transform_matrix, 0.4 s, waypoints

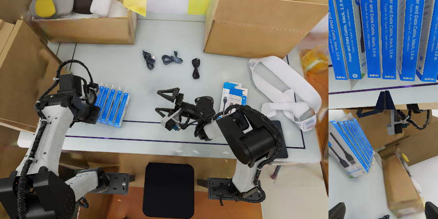R 316 53 126, 26 96 -1, 41 -10 91, 93. L 251 320 107, 16 6 -99, -19 -98 -9, 1. Camera 45 20 817, 33 1 -94, 5 -100 0
right matrix: -0.874 0.409 0.264 0.316 0.245 -0.098 0.964 0.053 0.420 0.907 -0.014 0.126; gripper: 0.093
left matrix: 0.969 -0.188 0.158 0.251 -0.199 -0.978 0.056 0.320 0.144 -0.086 -0.986 0.107; gripper: 0.001

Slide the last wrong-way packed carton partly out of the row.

right matrix: -0.353 0.903 0.243 0.318 0.101 -0.222 0.970 0.065 0.930 0.367 -0.013 0.127; gripper: 0.094
left matrix: 0.984 -0.167 0.069 0.336 -0.168 -0.986 0.009 0.340 0.066 -0.020 -0.998 0.109; gripper: 0.000
